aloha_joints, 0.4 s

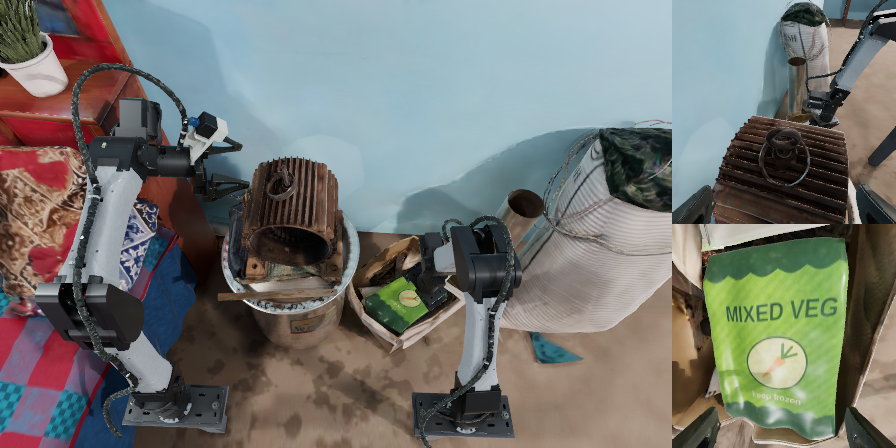R joints 5 130 56 -10 -2 60, 338 -269 268, 10 5 -99, -81 -58 -11, 83. L joints 2 100 108 -64 64 54, 385 167 758, 27 -89 -36, -96 -28 -2, 92. Camera -119 -26 1373, 52 0 -85, 3 -100 1
[0.027, 1.737, 1.880, -1.111, 1.117, 0.943, 0.99, 0.096, 2.269, 0.980, -0.175, -0.041, 1.048, 0.89]

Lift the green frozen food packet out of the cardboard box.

[0.036, 1.765, 1.890, -1.142, 1.150, 0.950, 1.00, 0.103, 2.317, 0.997, -0.217, -0.034, 1.057, 0.90]
